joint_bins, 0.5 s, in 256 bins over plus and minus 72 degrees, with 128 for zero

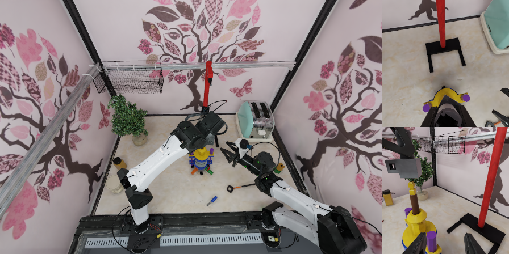R joints 24 58 20 37 -23 1, 283 -114 249, 70 72 0, 72 -70 -1, 42. L joints -56 103 123 -75 -29 -34, 299 1 343, 69 -15 -71, -22 -98 -1, 22. Camera -127 63 894, 65 -1 -76, -3 -100 -1

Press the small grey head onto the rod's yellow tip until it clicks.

128 128 128 128 128 128 124 128 123 115 136 129 127 0
